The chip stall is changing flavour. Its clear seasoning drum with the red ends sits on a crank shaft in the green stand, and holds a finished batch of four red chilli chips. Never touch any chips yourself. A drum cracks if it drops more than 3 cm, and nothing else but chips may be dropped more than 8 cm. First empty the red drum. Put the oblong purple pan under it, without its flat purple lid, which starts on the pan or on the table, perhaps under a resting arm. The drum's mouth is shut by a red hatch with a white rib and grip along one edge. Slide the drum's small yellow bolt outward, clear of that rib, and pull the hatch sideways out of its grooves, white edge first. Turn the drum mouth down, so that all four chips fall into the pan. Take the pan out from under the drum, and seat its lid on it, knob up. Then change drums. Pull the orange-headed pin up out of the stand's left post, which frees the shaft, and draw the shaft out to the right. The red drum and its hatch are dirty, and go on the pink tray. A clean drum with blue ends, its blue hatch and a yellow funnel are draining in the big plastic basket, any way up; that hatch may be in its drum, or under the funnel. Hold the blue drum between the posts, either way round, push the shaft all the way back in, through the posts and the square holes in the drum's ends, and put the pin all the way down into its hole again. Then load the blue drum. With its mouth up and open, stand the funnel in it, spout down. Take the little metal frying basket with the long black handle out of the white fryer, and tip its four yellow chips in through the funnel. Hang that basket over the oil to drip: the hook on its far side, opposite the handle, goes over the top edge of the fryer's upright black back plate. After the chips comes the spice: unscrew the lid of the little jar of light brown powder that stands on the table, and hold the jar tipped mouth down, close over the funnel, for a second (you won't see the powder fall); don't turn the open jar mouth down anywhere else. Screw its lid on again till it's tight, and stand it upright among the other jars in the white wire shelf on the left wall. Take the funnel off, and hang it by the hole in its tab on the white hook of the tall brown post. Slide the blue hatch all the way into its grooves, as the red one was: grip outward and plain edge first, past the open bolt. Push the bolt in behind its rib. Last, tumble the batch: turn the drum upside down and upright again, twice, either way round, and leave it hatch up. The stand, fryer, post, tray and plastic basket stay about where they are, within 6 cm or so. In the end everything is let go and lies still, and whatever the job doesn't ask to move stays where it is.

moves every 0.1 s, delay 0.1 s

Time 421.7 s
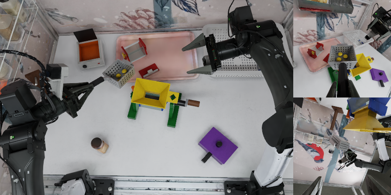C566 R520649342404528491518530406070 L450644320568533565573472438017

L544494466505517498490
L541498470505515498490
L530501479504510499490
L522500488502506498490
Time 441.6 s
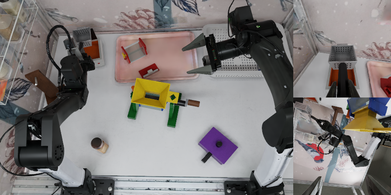C566 R520649342404528491518530406070 L419681382482526595598500518017

L498502507
L498504505501500500490
L498505503
L498506501
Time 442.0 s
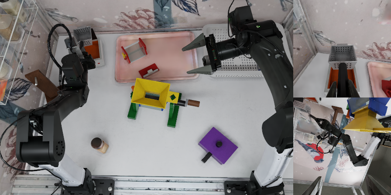C566 R520649342404528491518530406070 L419682384482526595598500518017

L498507500502500500490
L498509499
L499512499
L499513498
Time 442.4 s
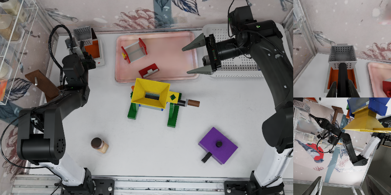C566 R520649342404528491518530406070 L419683385482525595598500518017

L499514497501500500490
L499513497
L499513496
L499512496
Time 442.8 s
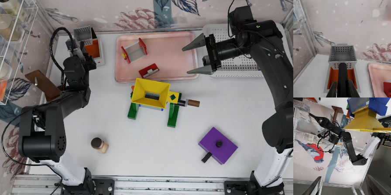C566 R520649342404528491518530406070 L419684385482522596598500518017

L499511496
L499511496
L499511496
L499511496
L499511497
L499511496
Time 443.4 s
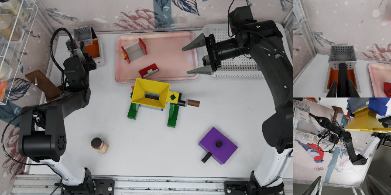C566 R520649342404528491518530406070 L419684385482522596598500518017

L499510497
L499510497
L499510497
L499510497
L499510497
L499510497
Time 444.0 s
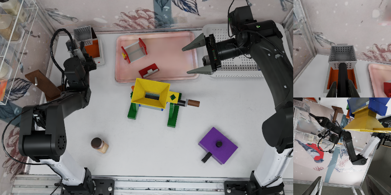C566 R520649342404528491518530406070 L419684385482521596598500518017

L499509497
L500506497
L502502498
L502501498
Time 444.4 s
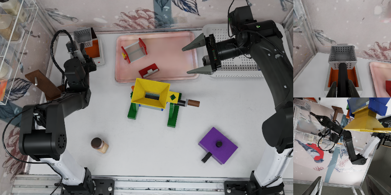C566 R520649342404528491518530406070 L418686385481523596598500519017

L502501498
L502501498
L502501498
L502501498
L502501498
L502501499
L502501499
L501501498
L501501499499501500534
L501501499499501500534
L501502498499501500526
L501505498
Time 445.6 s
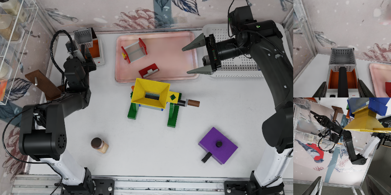C566 R520649342404528491518530406070 L418685385481520596598500519049

L501507497497501500500
L501508498496501500500
L502508493496501500500
L503507489495501500500
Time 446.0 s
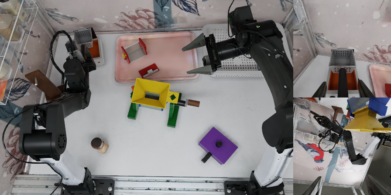C566 R520649342404528491518530406070 L418684385482519596598499519049

L506504478495501500500
L508497470496501500500
L510495464494504502500
L511497462491507504500
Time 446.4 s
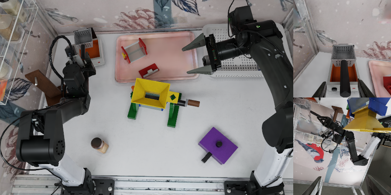C566 R520649342404528491518530406070 L418685378482520596598500519049

L513505462484512507500
L515514461479516509500
L516521460475518511505
L515528457473519512505
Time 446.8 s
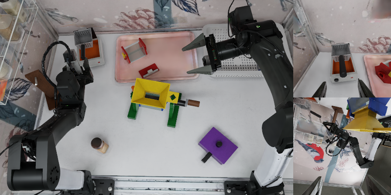C566 R520649342404528491518530406070 L421678367489524597599508509050

L516532456471521512500
L517533454470521512500
L517533452469522512500
L518531451469522512500
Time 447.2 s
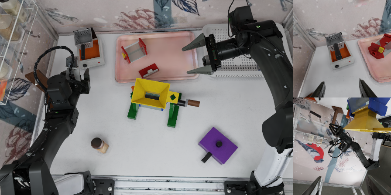C566 R520649342404528491518530406070 L423679358499537593598520493053

L517526451470522511505
L517520451472522511505
L517517449473522511505
L517517447473521510500
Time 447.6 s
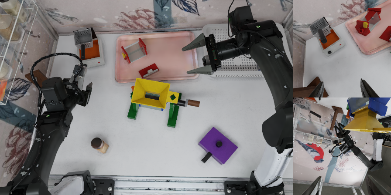C566 R520649342404528491518530406070 L426684345509559580590530467058

L517517445472521510500
L516516444472521510500
L516514442472521510500
L517513441473521510500
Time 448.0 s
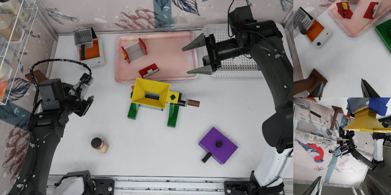C566 R520649342404528491518530406070 L429686334514574566577533446060

L517512440473521510505
L516511439473521511505
L513509439472521511500
L512508438472520512500
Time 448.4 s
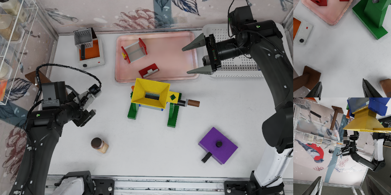C566 R520649342404528491518530406070 L432688322516586548561530427064

L511507437472520512500
L510508435472519513500
L507507435472519513505
L505504438473517512505
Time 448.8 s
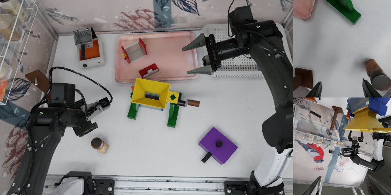C566 R520649342404528491518530406070 L436690310512595529542521412065

L501501448478512510500
L499503454480510509500
L499506458482508508500
L499507460482508507500
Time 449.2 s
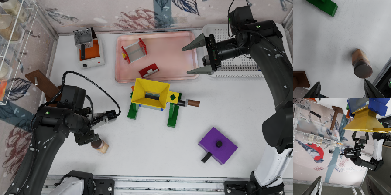C566 R520649342404528491518530406070 L438691301506599516528514405068

L498507463483506506500
L496509467485504505500
L496511470486502505500
L496513472487502504500
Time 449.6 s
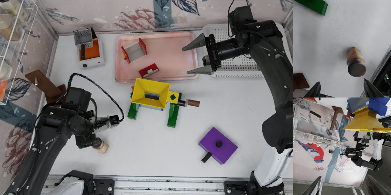C566 R520649342404528491518530406070 L439693298503599512522511403068

L496512475488501503500
L496512477489501503500
L496509478490501503500
L496507478490500502500
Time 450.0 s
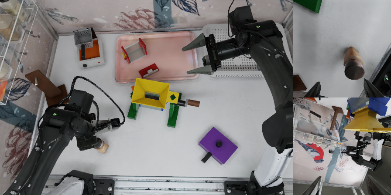C566 R520649342404528491518530406070 L439696296502600509521509403068

L497504478490500502500
L497503478490501502500
L497503478490501502500
L497503477489501502500
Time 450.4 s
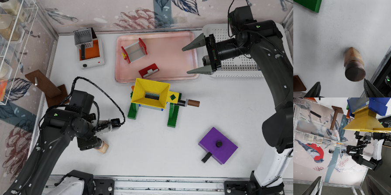C566 R520649342404528491518530406070 L439697297502599510521509403068

L497503477489500502500
L497503477489500502500
L497503477489500502500
L496503477489501502500
L496503477489501502500
L497502477489501502500
L497502477489500502500
L497502478490500502500
L497502478490500502500
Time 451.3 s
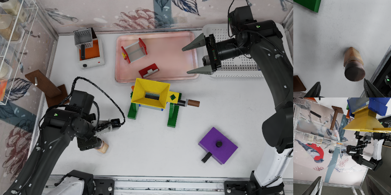C566 R520649342404528491518530406070 L439697296502600509521509403068

L497502479490501502500
L497502479490501502500
L497502479490500502500
L497502479490500502500
L497502479490501502500
L497502479490501502500
L497502479490501502500
L497502479490500502500
L497502479490500502500
L497502480491500502500
L497502482492500502500
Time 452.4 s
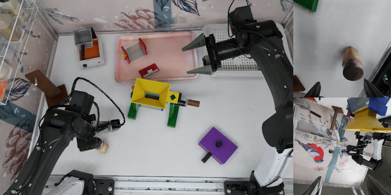C566 R520649342404528491518530406070 L438697295502600508521507403068

L497502482492500502500
L497502483492500502500
L497502483492500502500
L498502483492500502500
L497502483492500502500
L497502483492500502500
L497502483492500502500
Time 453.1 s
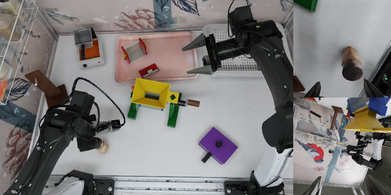C566 R520649342404528491518530406070 L439697295502600508521507402068

L497502483492500502500
L497502483492500502500
L497502483492500502500
L497502483492500502500
L497501485493500502500
L497501488494500501500
L498500492496499501500
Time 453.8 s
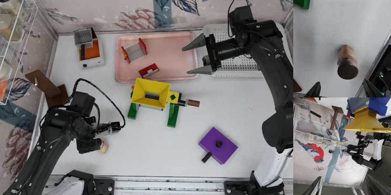C566 R520649342404528491518530406070 L438697293500600503520503402068

L499500495
L499500496
L499500497
L499500497
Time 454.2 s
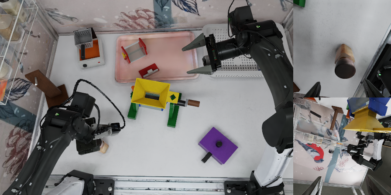C566 R520649342404528491518530406070 L438697291500600501520501402068

L499500497
L499500497
L499500498
L499500497
L500500498
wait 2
L499502498
L499505498500499500500
L500512498500497500500
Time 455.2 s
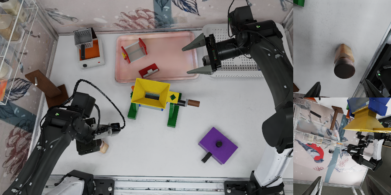C566 R520649342404528491518530406070 L438698291500600501521501402068

L500516500501495500500
L501512503502495499500
L501511505503495499500
L501509507504495499500
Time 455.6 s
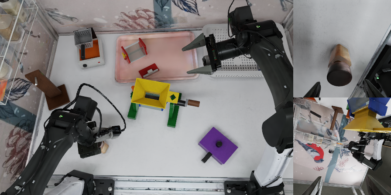C566 R520649342404528491518530406070 L437702289499600497524498403068

L501510505503496499500
L501509505503496499500
L501508505503496499500
L501508505503496499500
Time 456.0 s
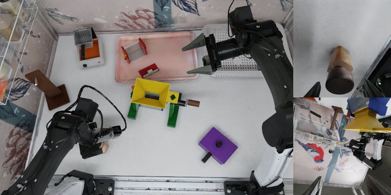C566 R520649342404528491518530406070 L437706289499600498527499404068

L501507505503496499500
L501505506503497499500
L501503506502498499500
L501502505
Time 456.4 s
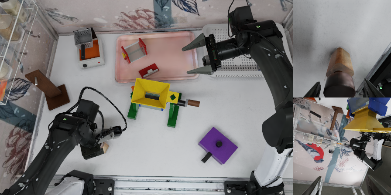C566 R520649342404528491518530406070 L437708289499600499530499405068

L501501504
L501501503
L501500503
L501500503
L501500503
L501500503
L501500503
L501500502
